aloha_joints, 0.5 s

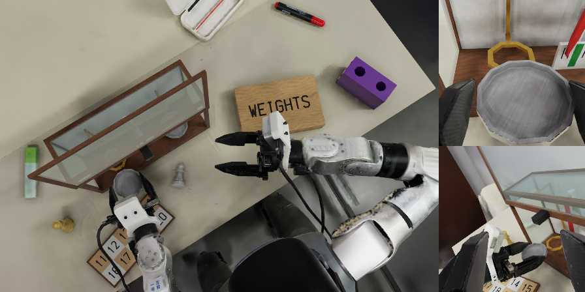R joints -13 -76 4 -47 104 8 3, 242 -39 254, 55 84 1, 76 -50 -42, 46. L joints -4 23 -1 -37 -28 45 13, 320 144 80, 94 -11 -32, -11 -99 2, 61. Camera 151 26 952, 15 -10 -98, -54 -84 0
[-0.066, 0.404, -0.019, -0.653, -0.494, 0.780, 0.221, 0.75, -0.219, -1.325, 0.076, -0.829, 1.807, 0.132, 0.055, 0.57]

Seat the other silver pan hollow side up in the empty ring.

[-0.265, 0.406, -0.038, -0.384, -0.460, 0.721, 0.169, 0.67, -0.218, -1.326, 0.074, -0.827, 1.807, 0.134, 0.056, 0.57]
